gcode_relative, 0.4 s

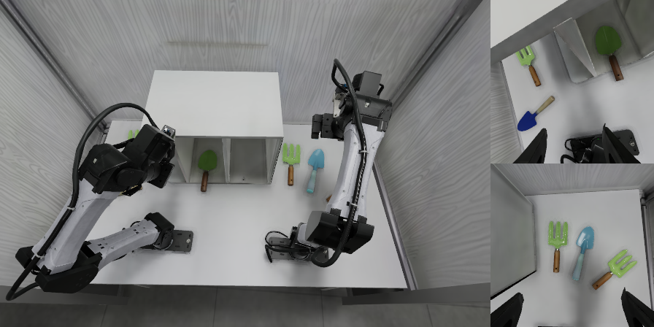R 278 -275 304, 46 1 -89, 0 -100 -1, 92. L 143 208 272, 52 9 -85, -27 -92 -27, 50. Camera -183 -45 904, 49 2 -87, 7 -100 2

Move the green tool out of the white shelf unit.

T2 G91 G1 X-6.5 Y-31.1 Z-33.6 A-3.3 B-4.2 C-3.4 S49.7
